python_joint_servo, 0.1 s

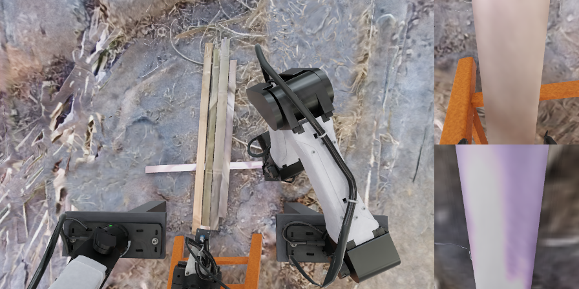R joints 25 172 43 39 0 114, 159 -152 40, 0 1 -100, -100 -2 0, 20. L joints -118 102 29 -21 -1 -111, -88 60 274, 5 3 -100, -12 -99 -4, 48. Camera 156 -14 865, 9 5 -99, 0 -100 -5
right.servo_j([0.439, 2.998, 0.744, 0.677, -0.004, 1.990])
right.gripper.move(0.020)
left.servo_j([-2.065, 1.777, 0.508, -0.364, -0.022, -1.942])
left.gripper.move(0.048)

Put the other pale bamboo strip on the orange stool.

right.gripper.move(0.000)
left.servo_j([-2.030, 1.597, 0.543, -0.553, -0.025, -1.903])
